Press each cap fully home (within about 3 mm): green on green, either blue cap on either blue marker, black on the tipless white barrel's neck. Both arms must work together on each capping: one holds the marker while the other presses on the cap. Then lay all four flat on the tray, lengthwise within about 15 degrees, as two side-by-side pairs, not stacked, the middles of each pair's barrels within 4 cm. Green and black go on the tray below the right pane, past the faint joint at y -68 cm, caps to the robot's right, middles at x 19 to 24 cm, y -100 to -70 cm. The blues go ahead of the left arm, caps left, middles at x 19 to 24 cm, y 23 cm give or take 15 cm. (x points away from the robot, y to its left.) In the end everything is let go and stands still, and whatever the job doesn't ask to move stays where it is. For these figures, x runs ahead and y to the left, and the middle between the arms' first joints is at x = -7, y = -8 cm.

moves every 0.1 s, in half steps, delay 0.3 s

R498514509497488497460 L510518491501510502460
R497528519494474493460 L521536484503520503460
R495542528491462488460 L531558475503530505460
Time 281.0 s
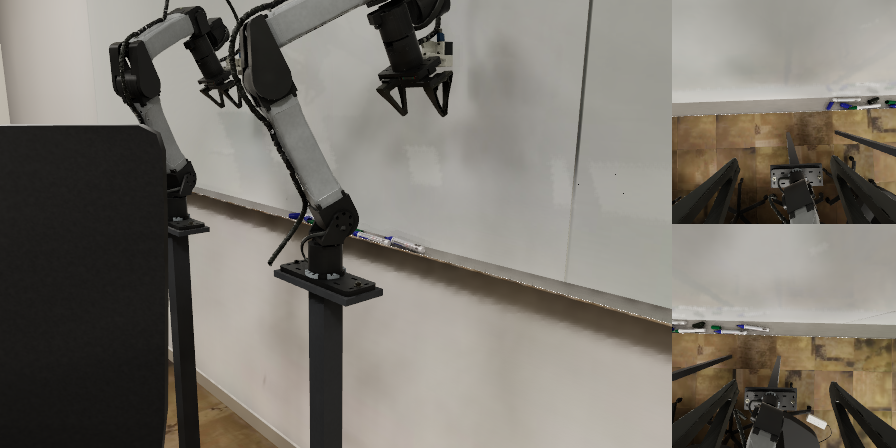C513 R540510522535589529566499425093 L426510656536589529564500423093

R497546536492454484467 L535564474507536504471
R501546541492452479477 L538566478511538503481
R503548543494452477493 L540566479515538502495
R507534535496462478500 L534546489515530500500
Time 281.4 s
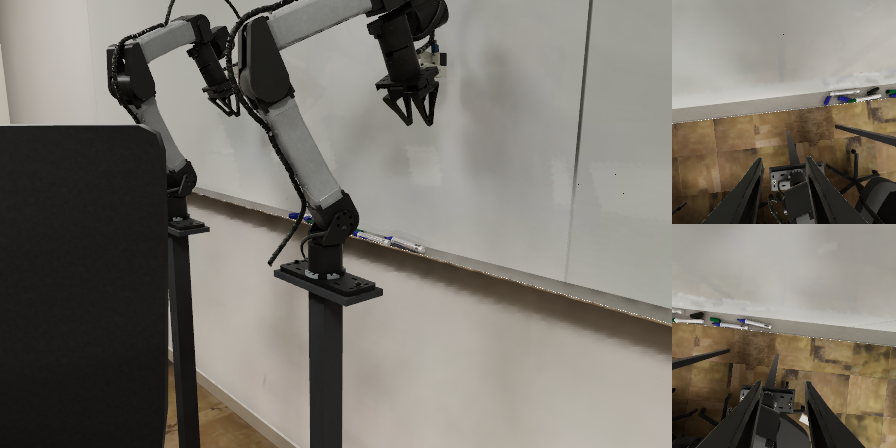C513 R538516524531590530574497432037 L429517653536590524555500417037

R509534535498464478500 L535546491516528498500
R511536541498462476500 L537550492518530497500
R508536539499464480500 L534552489516528498500
R507540542498464478500 L536554488518528497500
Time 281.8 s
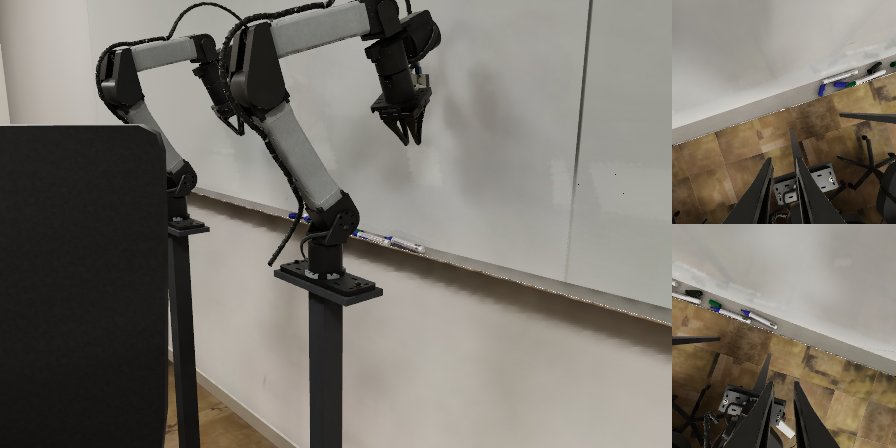C513 R536524529529590532585491449022 L433528648537591519540503408026

R510542545500464475500 L543554491519526495500
R505540544500466477500 L541552491517524493500
R508540545502468477500 L544552493518522491500
R511542551504468474500 L548552495522520488500
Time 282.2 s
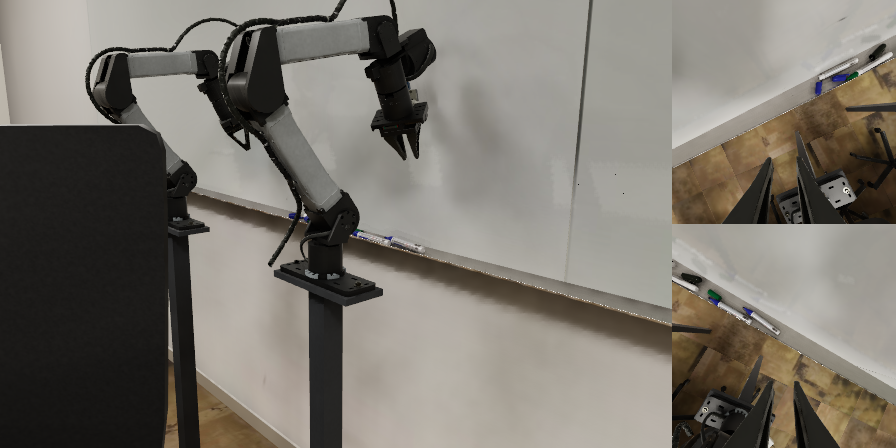C513 R535533534529589536593483467022 L438539645540590518524509403026

R508538547504472476500 L546544494520518489500
R506540552506472476500 L549544497521514484500
R505542557508472475500 L556544500522510480500
R506532548509478479500 L548536500518506483500
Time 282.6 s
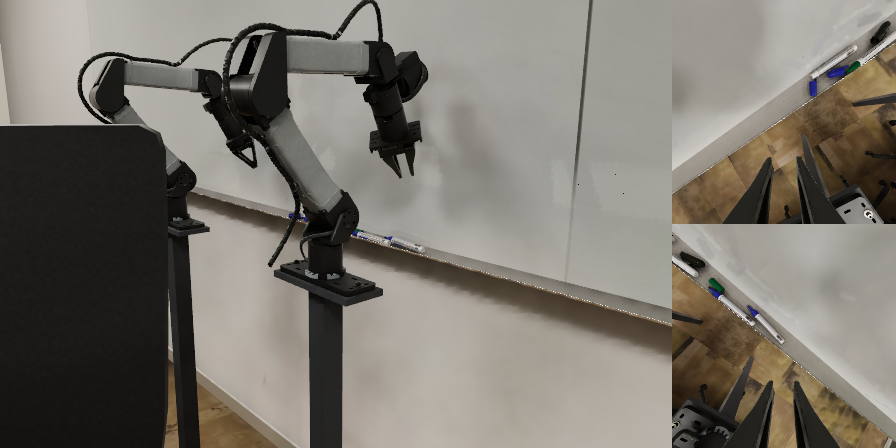C513 R534541539529587539595476481022 L443549642543589518513514402026

R503534551509476479500 L551530499517502477500
R501536558512476476500 L560526501518498473500
R498530548509480481500 L546520502512496476500
R494532547510480483500 L546516502512494474500
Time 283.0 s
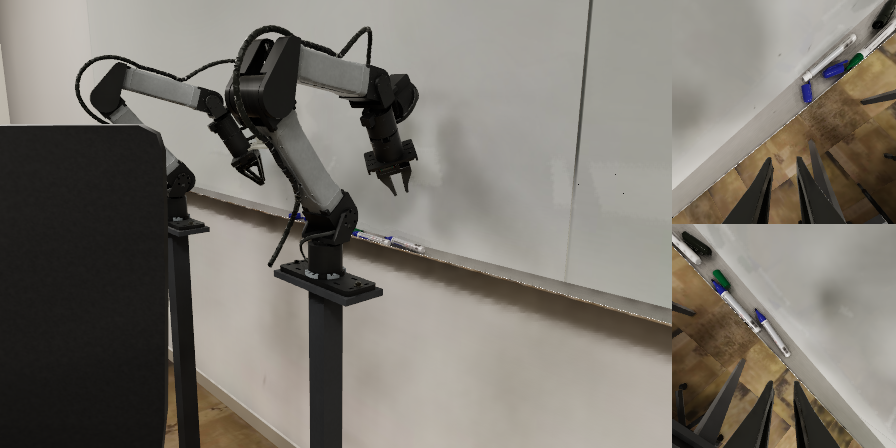C513 R532551546530585543595469496022 L449560639548585520503521402026

R495528553511478480500 L552510503512490468500
R482538558511472480500 L555516496510490468500
R476542558509470481500 L554512494508488467500
R476530556509470481500 L554496500507486463500
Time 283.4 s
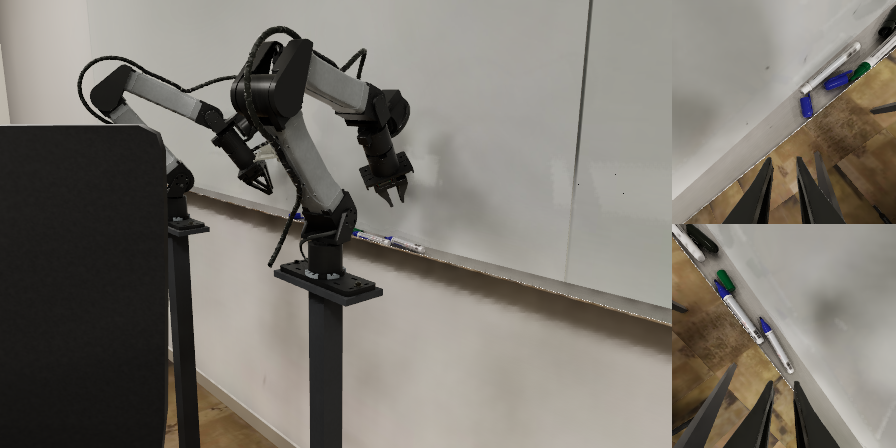C513 R530558552530582549593463505022 L455566637555580525504527404026

R476522556509468481500 L552488501505484464500
R475512554508466481500 L552480501503484466500
R478508549506468482500 L549478499503486470500
R484504540505474486500 L538480502502488477500
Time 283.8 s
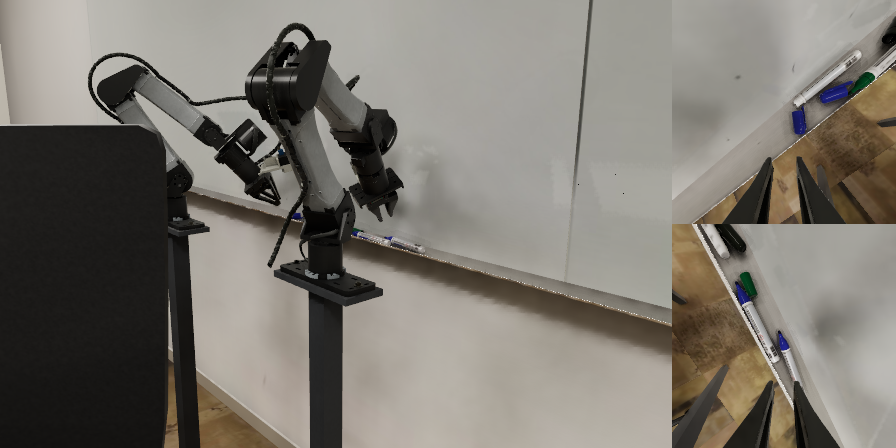C513 R525567559526581553589458520022 L460573635562573528509529405026

R486500533502474485500 L530482504500490484500
R487500528498474486500 L526484504499492488500
R484498527497474488500 L525488502500494492500
R487494528499474488500 L527484499500496492500
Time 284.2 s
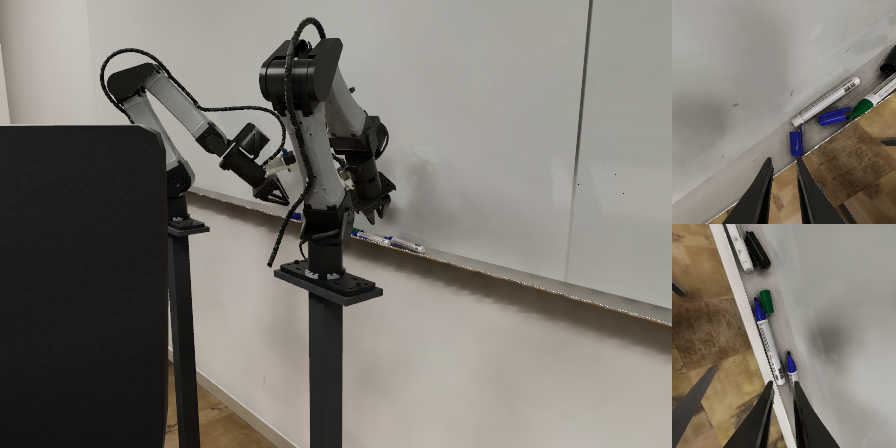C513 R521570565522579557582453533022 L466572634568566531515529405026

R493486527501480489500 L527478501501496489500
R492488525502482491500 L527476501500496492500
R490492523498484494500 L527480501500496494500
R489498520495484497500 L525486500499498498500
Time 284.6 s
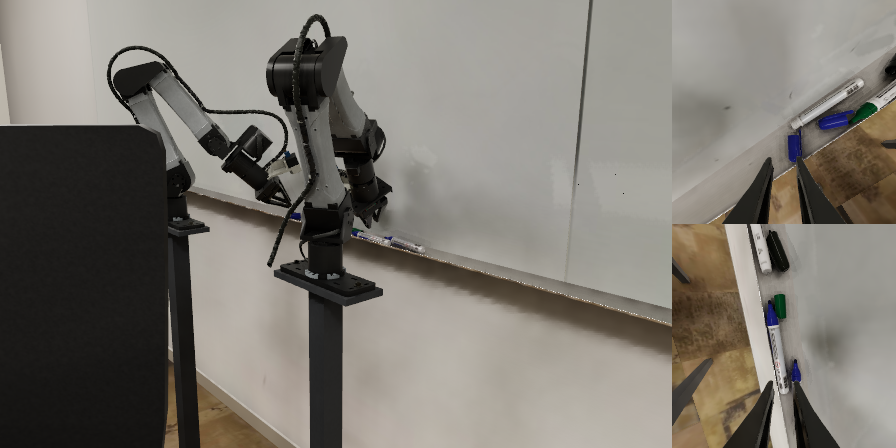C513 R519572566519581556576452543022 L467574633567567532517528406026

R492496519497486497500 L518488499
R493494512499490498500 L515488500
R494494508502492499500 L513486501
R494492508502494499500 L513488501
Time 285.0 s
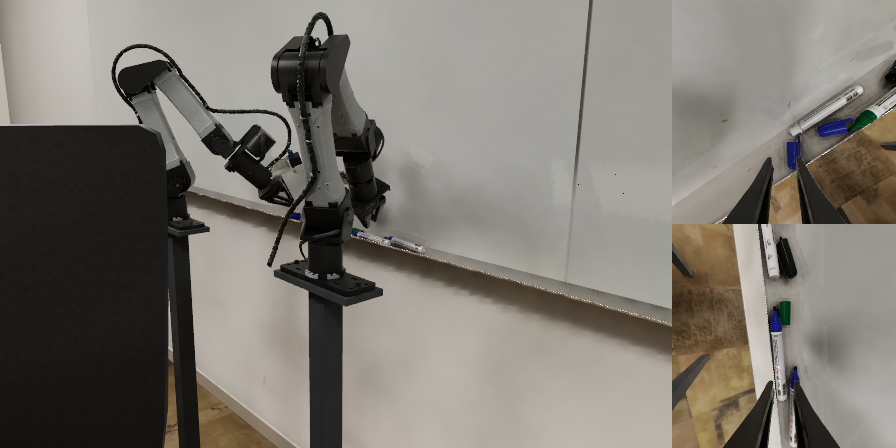C513 R518572568518582555572451549022 L470573633567567532517528406026

R494492508 L513486501
R494494508 L513486501
R494494508 L511488501
R496494507 L504494501
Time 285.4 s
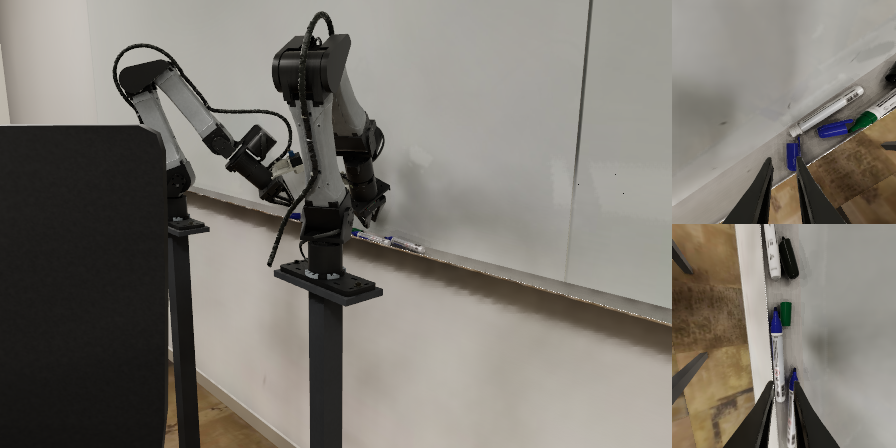C513 R518573568518582554571451551022 L470573633567567532517528406026

R497496505
hold
hold
hold
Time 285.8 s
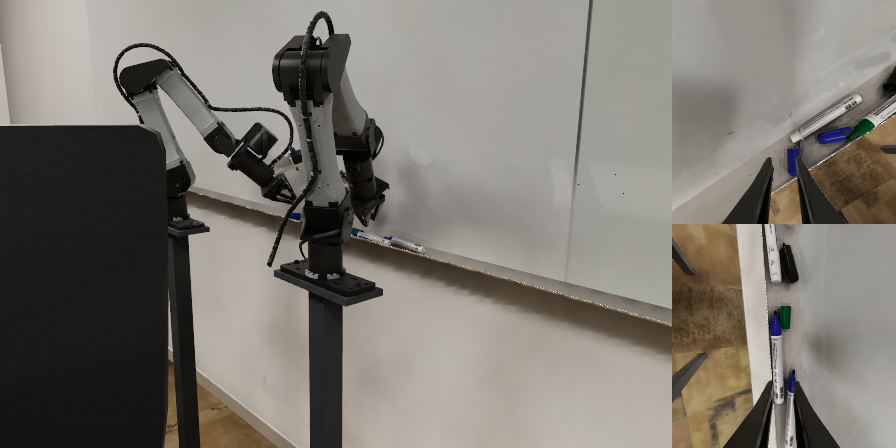C513 R517572569517582555570451552022 L471572633568566532518528406026

hold
R501510502496500501500 L493514496501500504500
R501518502493500504500 L486528493500502508500
R503524505489500505500 L488530495501502510500
R504524509489500505500 L493528498501500510500
R505522511488500503500 L494528500499500511500
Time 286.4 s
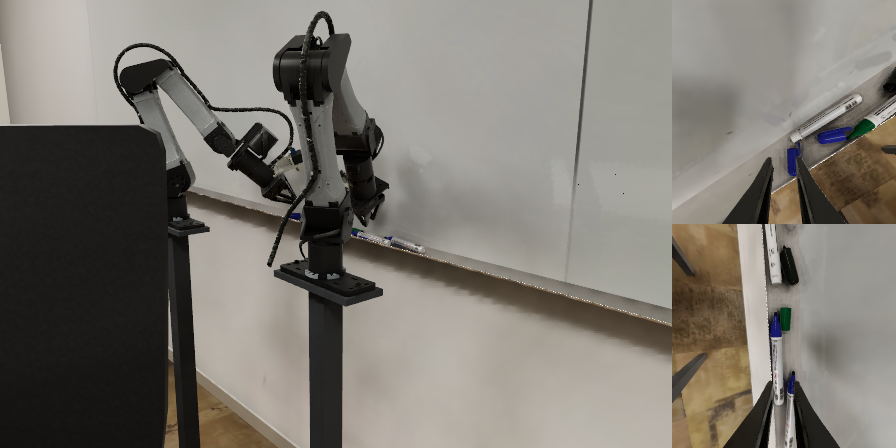C513 R517572569516582555570451553022 L471572633568566533518528406026

R507524511488502503500 L496526499499500511500
R507522511490502503500 L498520501500500508500
R507520511490502503500 L498518501500500506500
R507518513492502502500 L498516501500500506500
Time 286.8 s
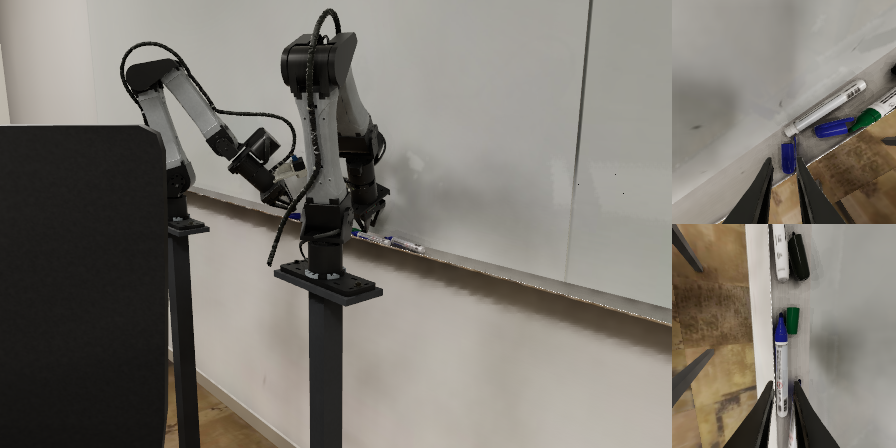C513 R517576571514586550571456556022 L470576632564570532516529406026

R508516514492502502500 L498516501
R507516513492502502500 L500512500499500504500
R507514511494500502500 L501512502499500504500
R506516507494500502500 L498514501
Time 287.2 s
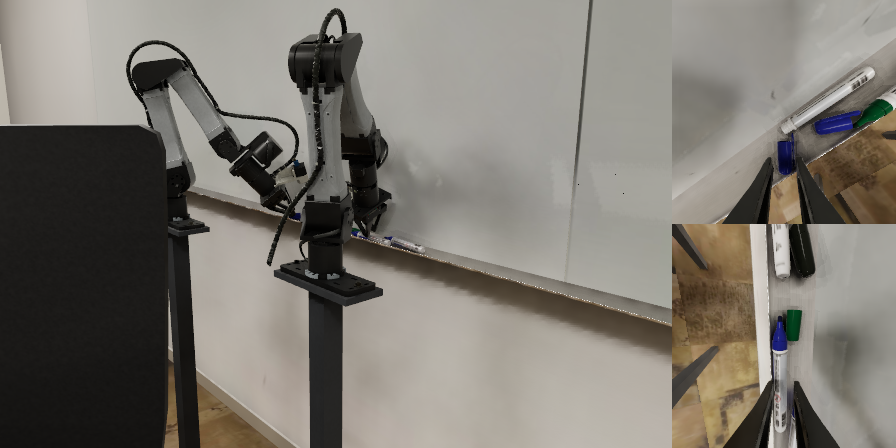C513 R518580573512589545572461558022 L470580632560573532514530406026

R505516503494502502500 L496518501500500506500
R504518501494502502500 L494520500498500509500
R504518499494502502500 L491524498499500511500
R501520498492502502494 L487526499499500511491
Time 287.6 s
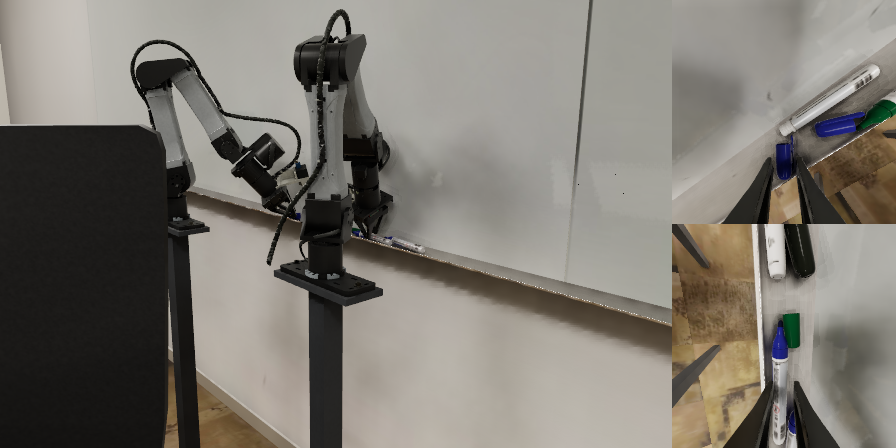C513 R519582575511590542572463559022 L470581632559574532514530406026

R500524494490502503494 L485528498497502513491
R501526489490502503500 L483528498497502513495
R501526487490502503500 L482528496497502513500
R501526487490502503484 L481528497497502513482
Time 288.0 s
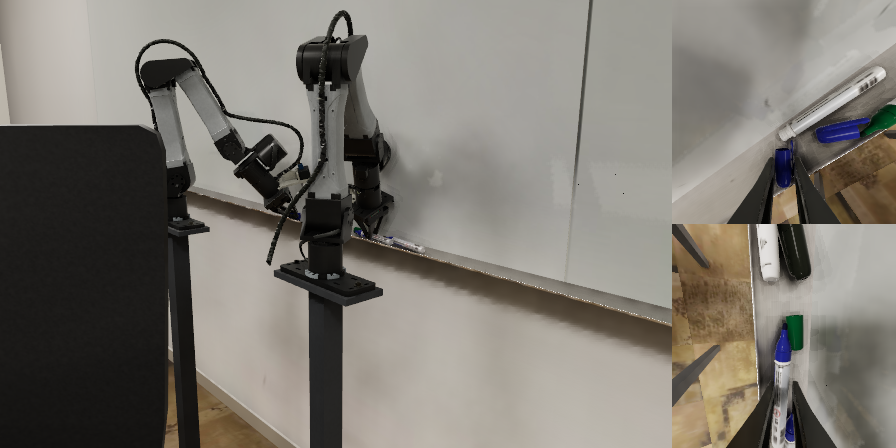C513 R519582577511590542572464559018 L472581633559574533514530406020

R501526487490502503484 L479528497497502513482
R499522480490502503488 L476528496497502513484
R497522482490502503488 L476528496497502513484
R499522482490502503489 L476528496497502513484
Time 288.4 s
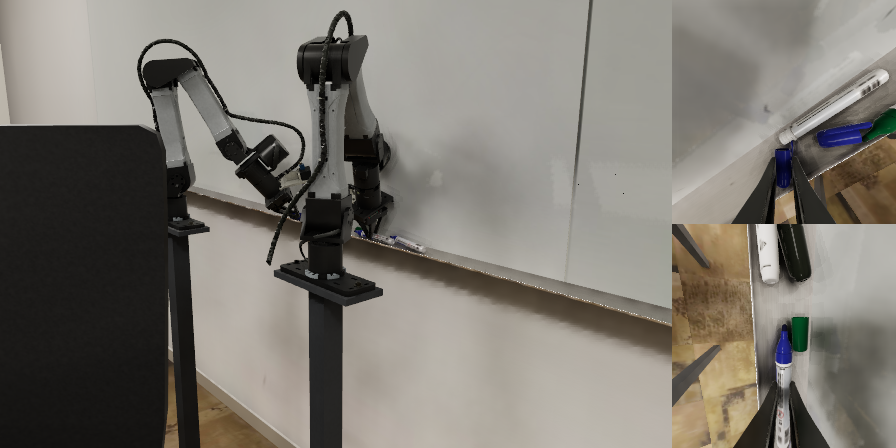C513 R519582578511590542572464559013 L472581633558574533515531406017

R498520478492502502490 L474524496497502511490
R495516474492502502490 L472522497498502509490
R493510465494502502490 L464514495498502507490
R488502454498502501490 L453510494499502502490
R490488453503502497490 L453494496499502496490
R493472465509502496490 L464480497499502490490
R499458480515502494490 L472468495498502486490
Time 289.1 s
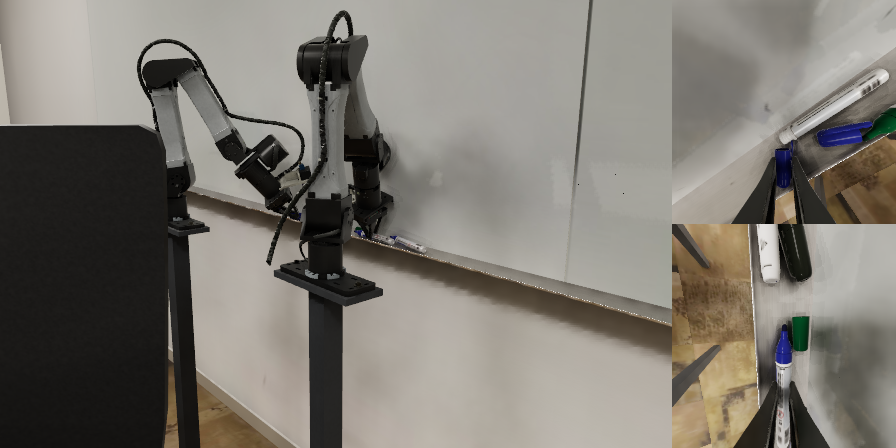C513 R519582577511590542572464559013 L471581633559574533515531406017

R499452482519502493490 L486452495500502475490
R499472480511502495490 L497458497500502477490
R499494482 L499476498500502485490
R500512484 L501492498498502494490
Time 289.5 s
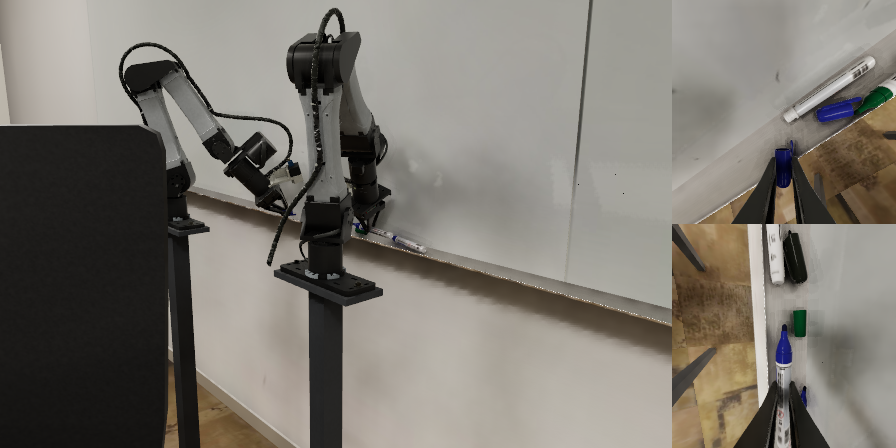C513 R518576574513586549571457556013 L466578632562571533516530406017

R500516484494502502490 L501496498
R500516484494502502490 L501496498
R500516484494502502490 L501494498
R498514486 L502494499
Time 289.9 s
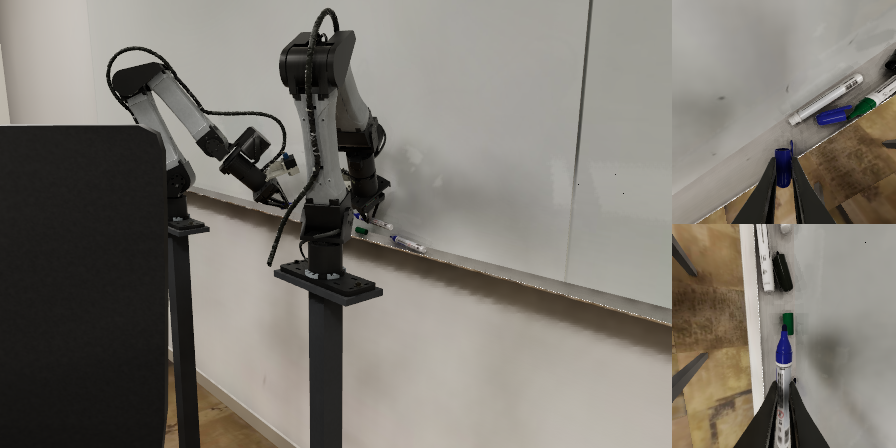C513 R518572573515583554570453554013 L466575632566567533518529406017

R500508492 L502492499
R501504496 L504492499
L504492501
L504496501
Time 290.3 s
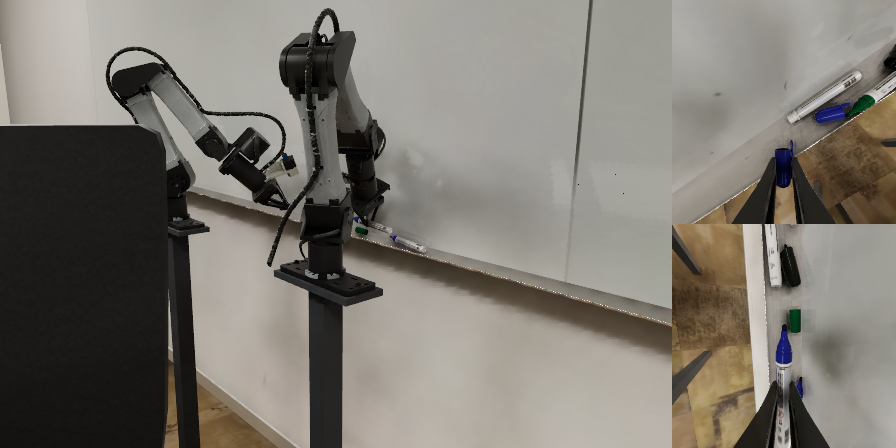C513 R517574572514585552570455555013 L465575632567567532517528406017

hold
hold
hold
hold
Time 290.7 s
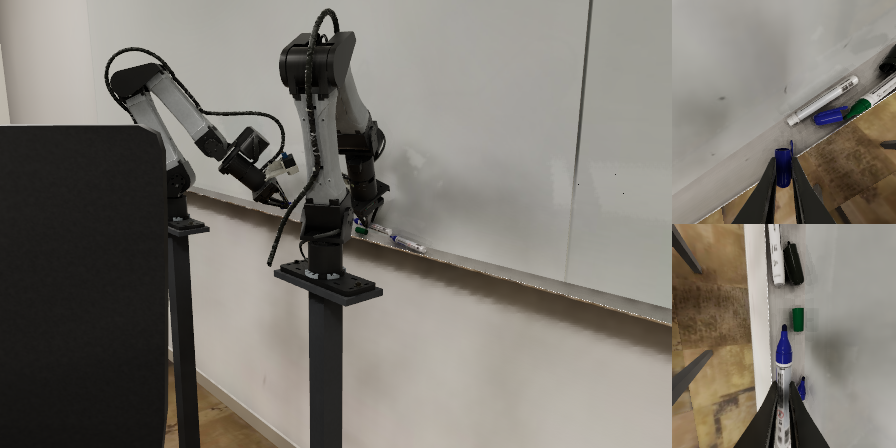C513 R517574571514585551570455555013 L466574632568566532517528406017

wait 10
R492490519507496494490 L505494495499508504490
R484484533509490487490 L510488489496516507490
R472478549514484482490 L510480483492524510490
R466474559517482479490 L515468477490528511490
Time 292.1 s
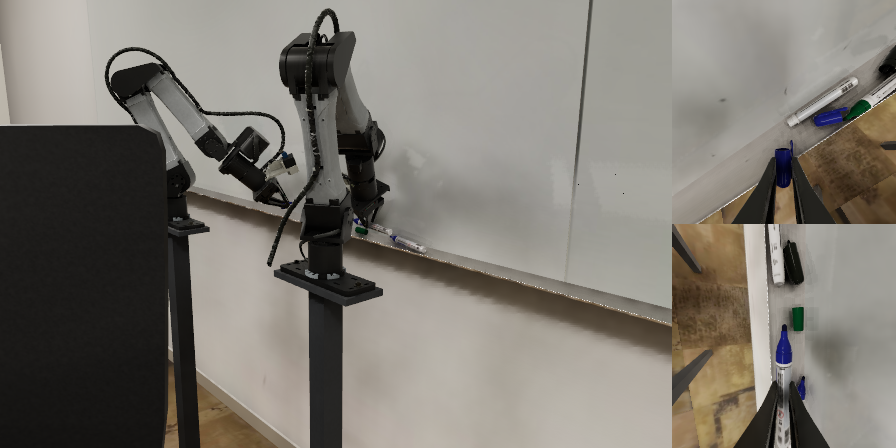C513 R517574571514585551570455555013 L466574632568566532517528406017

R461474562519482476490 L509466471487534514490
R459474563519482476490 L500474467484536519490
R452476560519482476490 L480486464479538524490
R449478559521482476490 L468494457477538529490
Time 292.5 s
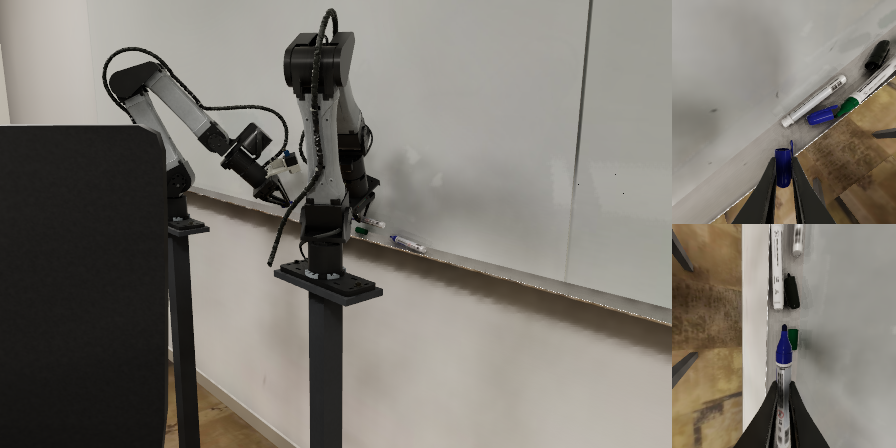C513 R512571577516580558561446558013 L467572630567570523507525404017

R443480557521482476490 L456494450471538530490
R440482553521484478490 L448492445466538530490
R438484547519484478490 L442488443462534529490
R437484544520486480490 L437484440460532527490
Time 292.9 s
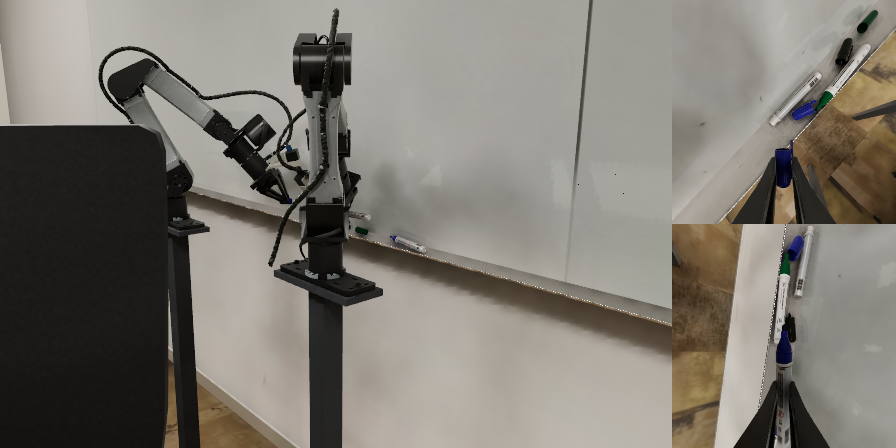C513 R502570585516574565547436561013 L465570627562578507490517402017

R436480540520488482490 L436476438457530526490
R434478540521488484490 L438468438454528522490
R436472540521490486490 L445460440455524518490
R441466542522492488490 L452458442457520516490
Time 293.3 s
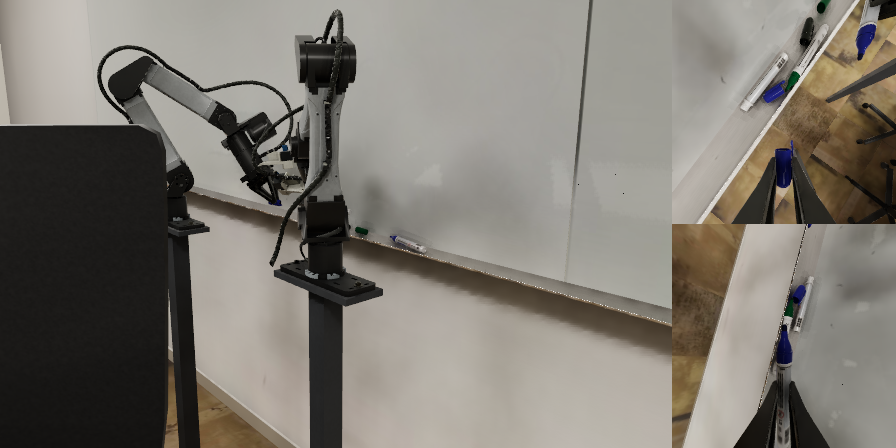C513 R490569590515567572533428561013 L458570622550586486475498403017

R461464539521496492490 L463464452466514511490
R467458540520498497490 L473464462471512508490
R473460538518500497490 L479464468477508506490
R470462537516498498490 L485462475480508503490
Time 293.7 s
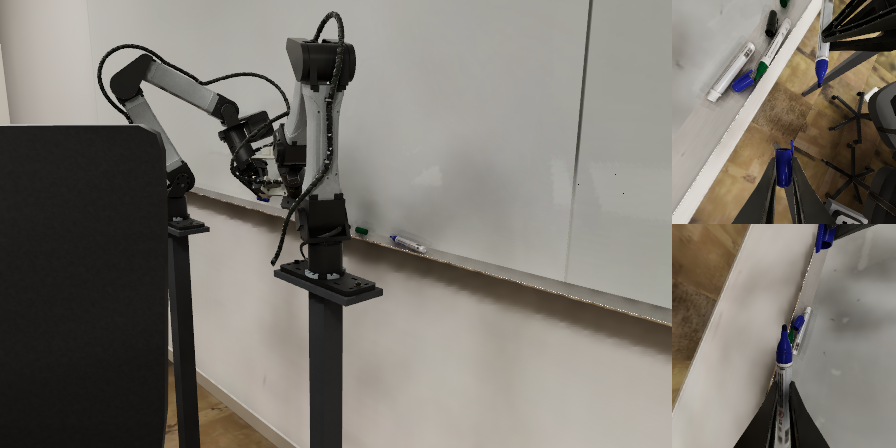C513 R480568593513562577523422558013 L451566616541585467468479408017

R471466532514498498490 L490464478482506503490
R478474526512500499490 L491470480484504502490
R475472529513500501490 L491468482484504502490
R472466534515498500490 L493464483484504500490
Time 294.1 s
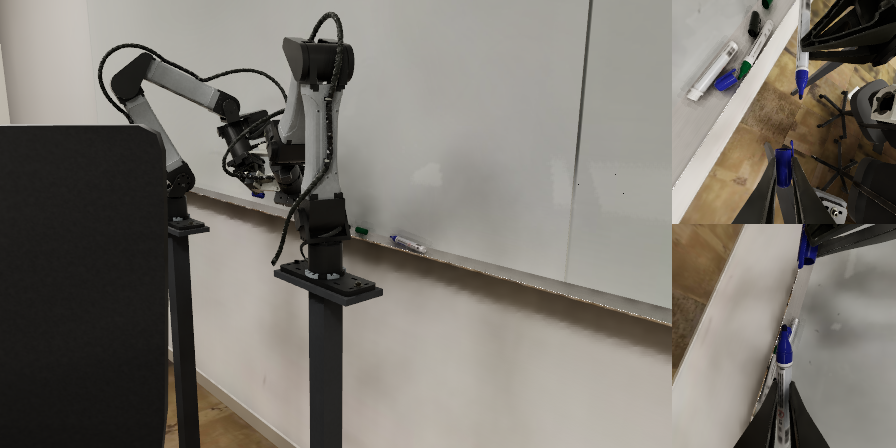C513 R476565597513557581520419554013 L449563613538583459466472410017

R477468531513500503490 L496466485485504500490
R484472525511500501490 L496472485487504499490
R491480519509502502490 L494478485490502501490
R492484517506502500490 L494480487490502501490
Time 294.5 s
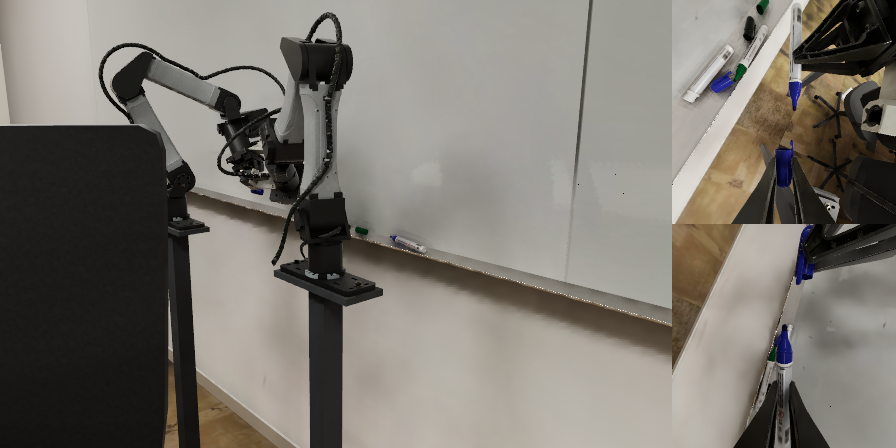C513 R473563599512555583519417552013 L448561612537582456465468412017

R491486515506500500490 L495482489492502500490
R491486515506500500490 L495482489492502500490
R493488512 L497484490494502500490
R494490510 L498488494
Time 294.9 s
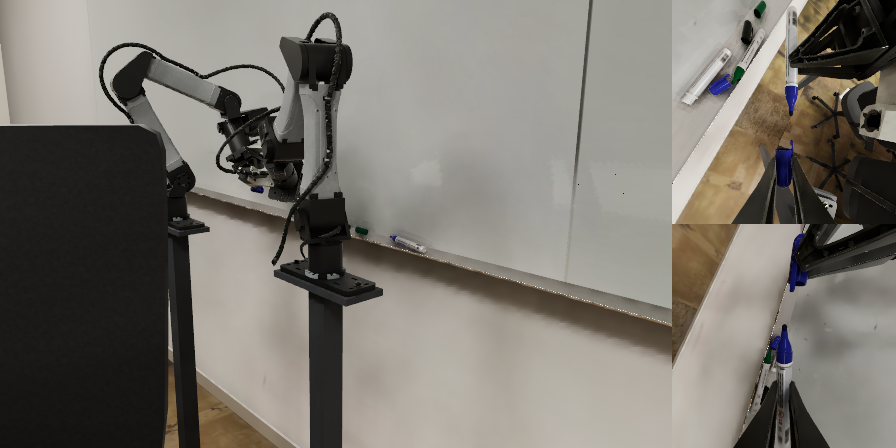C513 R472561600512553584519416550013 L448559612537581454464467413017

R497494505 L499494496
hold
hold
hold
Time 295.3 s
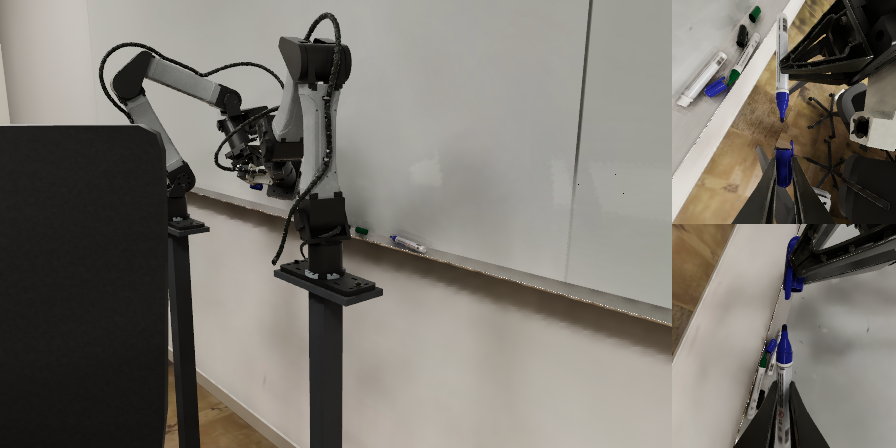C513 R471560602512551585520415548013 L448558611537579451463464414017

hold
R492504500500498500490 L500506500495492505490
R482504501500496500490 L501510498491486513490
R484504500 L501510498489486513490
R484502502500496500490 L498514494487486514490
R487502506500496500490 L496516493487486514490
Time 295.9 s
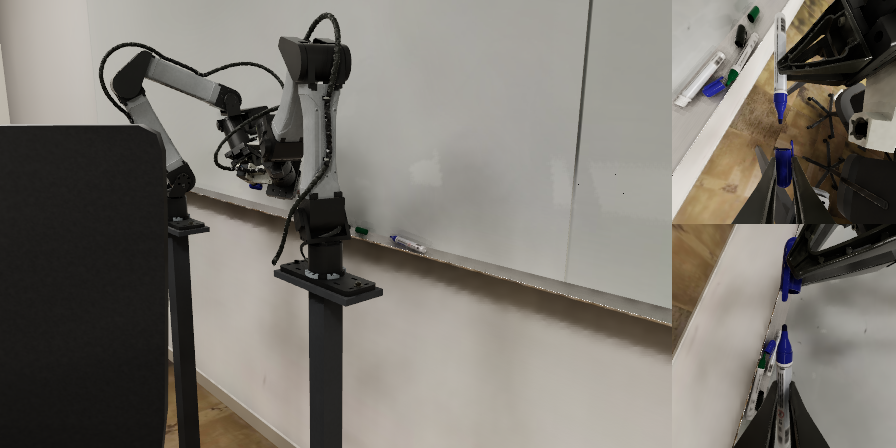C513 R470560602511550586519414548013 L448557610537579451464463414017

R485504506 L496518493487486514490
R485504506 L494520493489488513490
R487498507 L497516495492492510490
R492488510502498501490 L501510498495494505490
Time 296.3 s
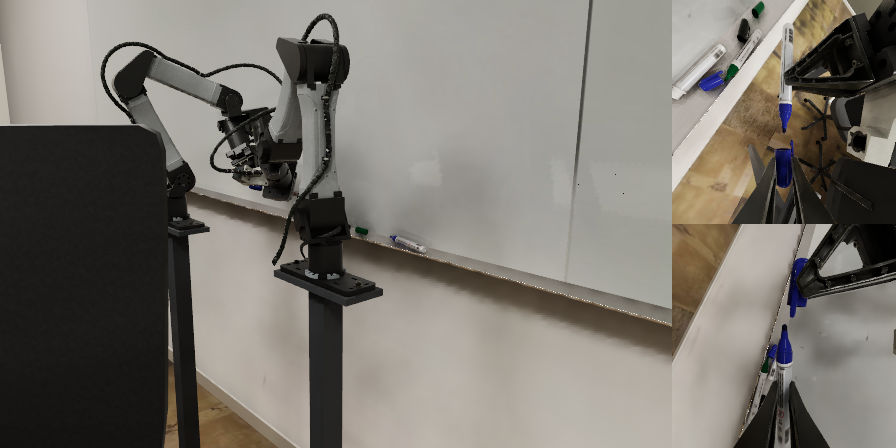C513 R468560602510551586518414549013 L448558610536578449470458414017

R496488509 L501508498497496505490
R499494504 L501508498497496505490
L499510498
L499510498
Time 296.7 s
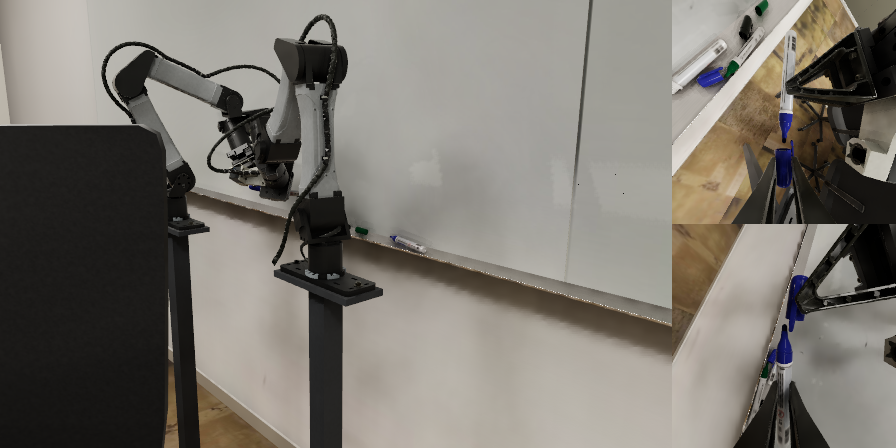C513 R466560603509550586517414548013 L448558610536578448475455414017

L499510498
L499510498
L499508498
L498508499
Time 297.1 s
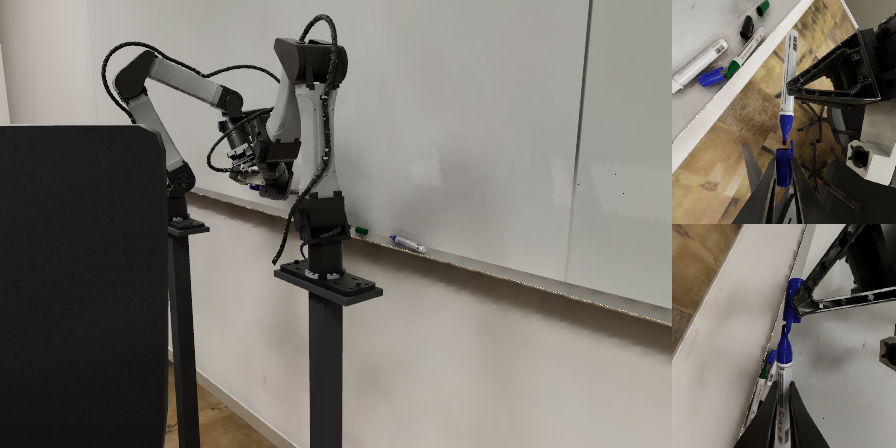C513 R466560603509550586517414548013 L448558610536578448476454414017

L498506499
L496506499
L498504499
hold
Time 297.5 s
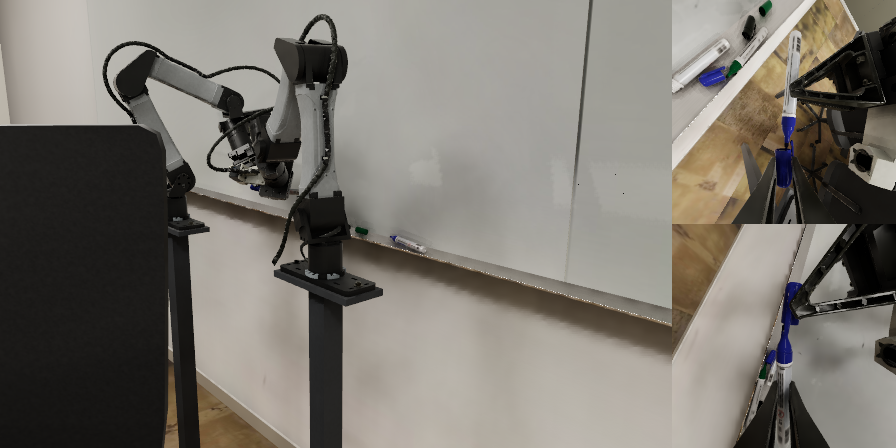C513 R466560604508550586517414548013 L449558610536578448477454414017

hold
hold
R499500502 L498502499
R499500504 L496502499
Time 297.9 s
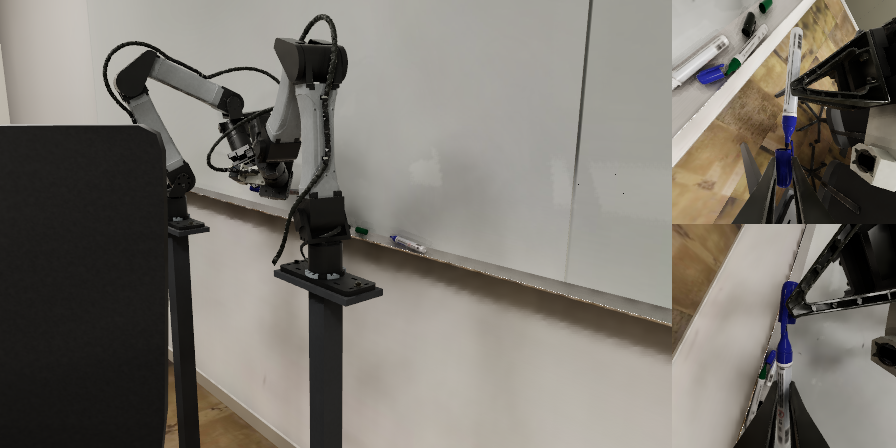C513 R465560604508550586517414548013 L448559610535578448478453415017

R497498505 L498500501
R497498505502500499490 L502494501501502498490
R494492510 L507488504503502495490
R493486514504500501490 L514480507504502493490
R491480519507500502490 L519474509505502488490
R489476520507500504490 L523468510507502486490
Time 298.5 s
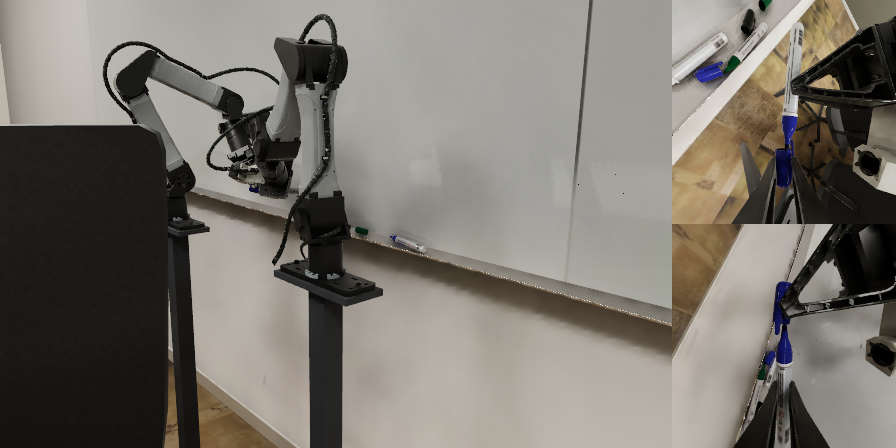C513 R465559604508550586517414548013 L448559609535578448478453415017

R485474523508500506490 L528462513506502484490
R481472524510498506490 L533458514508502481490
R461472517509488510490 L540454512506502476490
R442476509510480514490 L546454509505504472490
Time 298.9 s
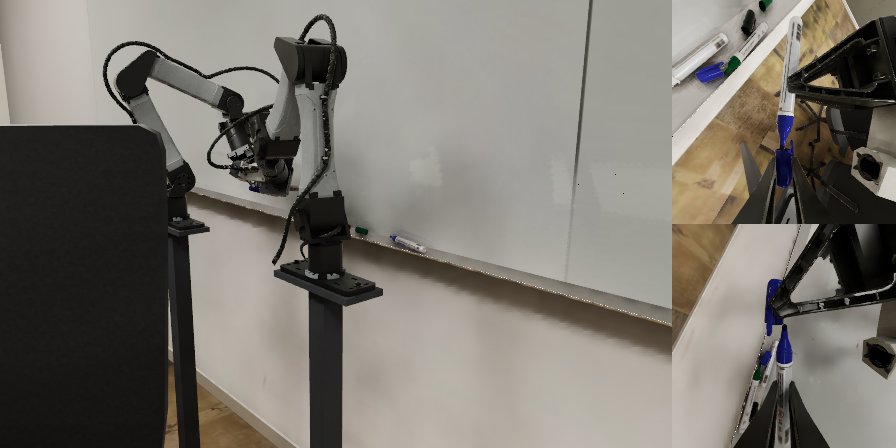C513 R466558606510549587517413547013 L448559610535578448478453415017

R423470506511472518490 L552452507503506466490
R406460506514466521490 L559444505504508460490
R408460506514466521490 L559444505504508462490
R410462505514466521490 L559444505504508462490
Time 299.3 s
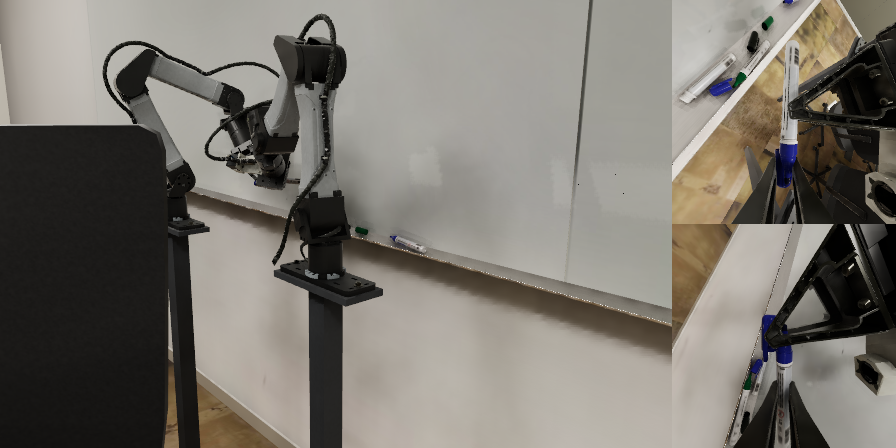C513 R463553609507545589519412544013 L451556611539577450476456414017

R411462507514466521490 L559444505504506462490
R410462505514466521490 L559444505504506462490
R410462505514466521490 L559444505504506462490
R429472506511474518490 L549452506504506468490
R445480504510480514490 L541460506504504474490
R456486505507484511490 L535464505505504478490
R458486505507486511490 L535464505505504478490
R466490503506488509490 L528468505503504481490
R474494503504492507490 L524472506504502484490
R480498501503494505490 L522474505503502487490
R484500500503496503490 L518476506503502489490
R490502501501498502490 L516478504503502489490
R496504499 L512480505504502491490
R500508500500502500490 L509482504502502493490
R502508499 L507482504503502495490
R502508499 L507482504503502495490
R500508500 L507482504502502493490
R499508498 L510482506504502493490
R499508498 L509482504504502493490
R499508498 L509484504502502493490
R501512496 L507488504502500493490
R500516494 L505492503
R502518491493500498490 L502494499
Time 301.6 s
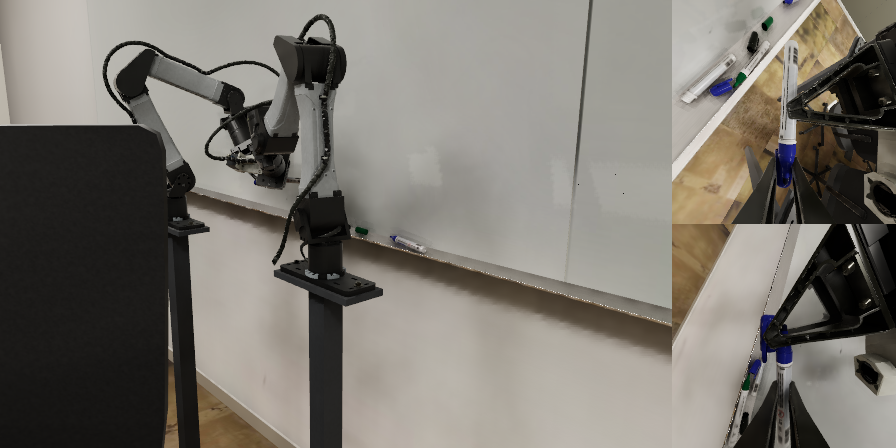C513 R463553609507544589519412543013 L451555611539577450476456414017

R502518491493500496490 L502496499
R502518491493500496490 L502496499
R504520491493500496490 L502498501
R504520491493500496490
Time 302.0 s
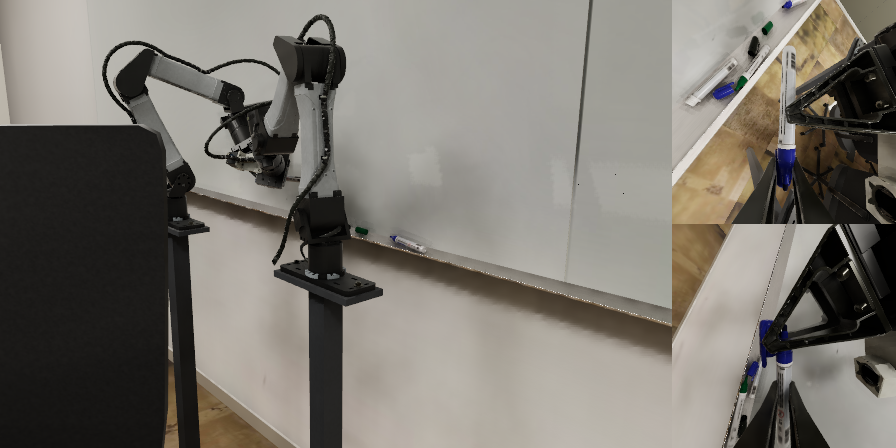C513 R463552610507543590520411541013 L452554611540577450474457413017

R504520493493500496490
R504520493493500496490
R504518493493500496490
R504518493493500496490
R504518493493500496490
R504518493493500496490
R504514493493500498490
R507508494498500499490 L496498501
R507500496500500500490 L490500503500502500490
R507500496 L490500503
R515502494 L486500504
R521502492 L483500505
R518502491 L485500504
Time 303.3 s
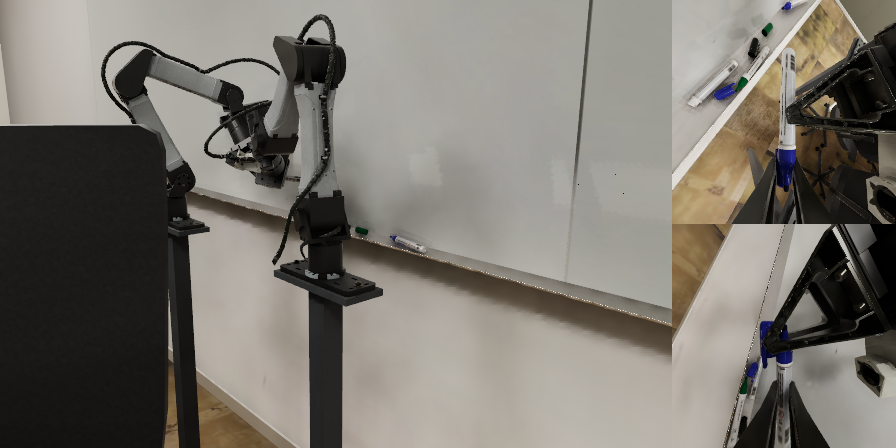C513 R462552610506542591521411540013 L452554611540577451474458413017

R518500491 L483500505
R517494493 L482500501
R513492494 L481500499
R512490497 L482500494
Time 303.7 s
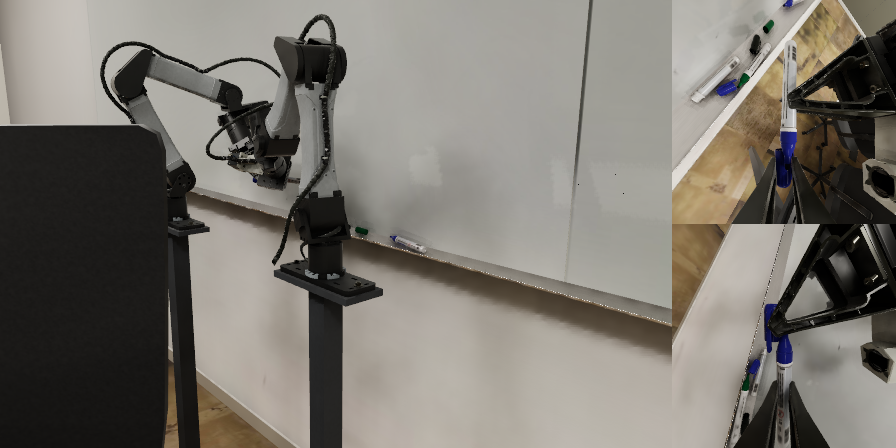C513 R464553609507542590521411540013 L450554612540578451474459413017

R512492497 L484502494495500503490
R512494497 L486504493493500506490
R514494498 L488506495493500506490
R512494499 L488506495493500506490
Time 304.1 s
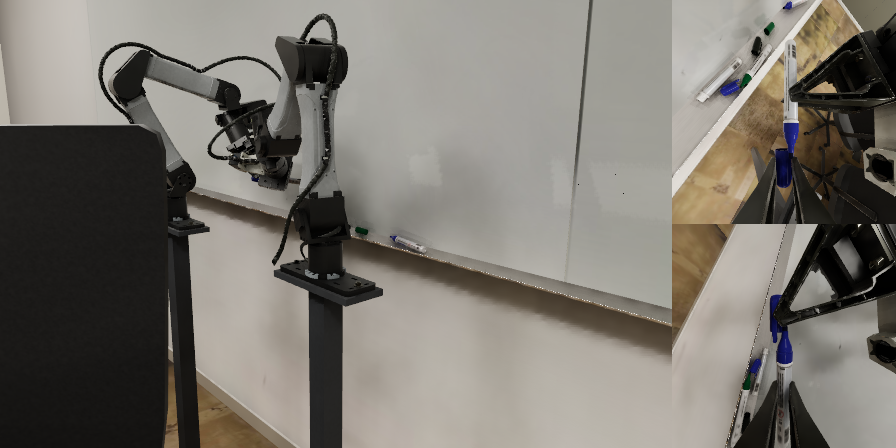C513 R464553608505543590522411541013 L449553613541578452472461412017

R510494499 L488506495493500506490
R505488503 L489506490493500506490
R492460517516500506490 L490510494498500507490
R485440529524500512490 L489512499500500508490
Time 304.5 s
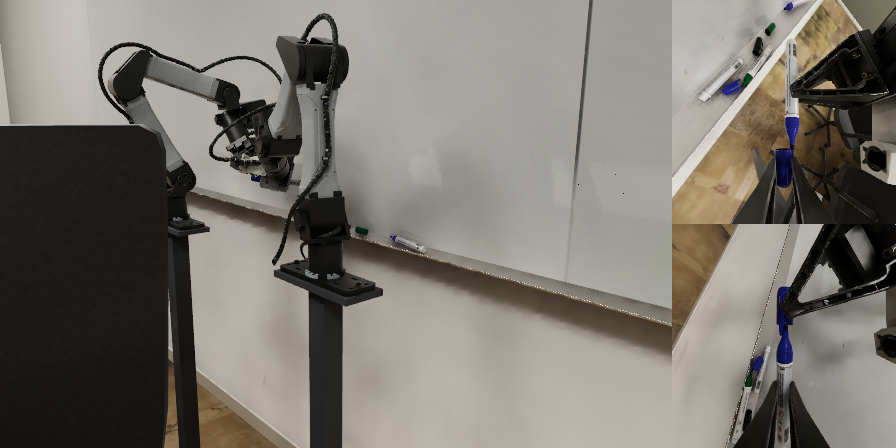C513 R466556606506546588519413545013 L449553614542577452472460412017

R485440529524500512490 L492512500500500508490
R485442529524500512490 L492512500500500506490
R488446526521502511490 L494510502
R491458519517502510490 L494508502
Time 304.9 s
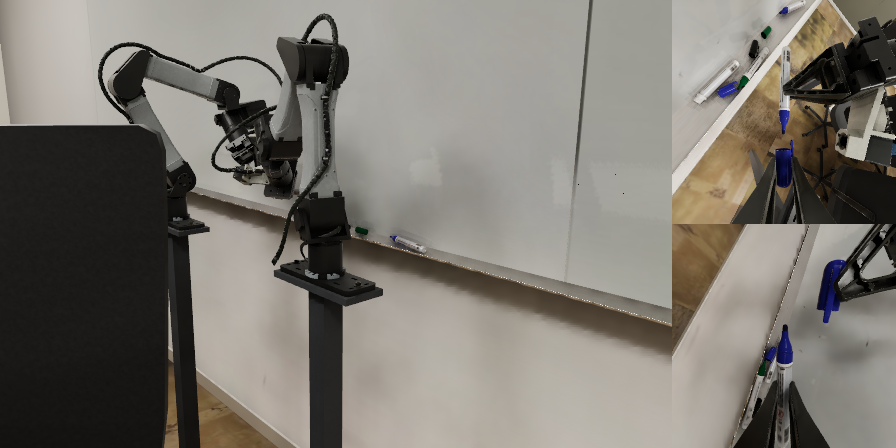C513 R468560604508552585515415550013 L449552613542576450472459413017

R494472510512502507490 L497506503
R499484504507502504490 L499506502
R501492502 L499504504
R502496499 L499504504
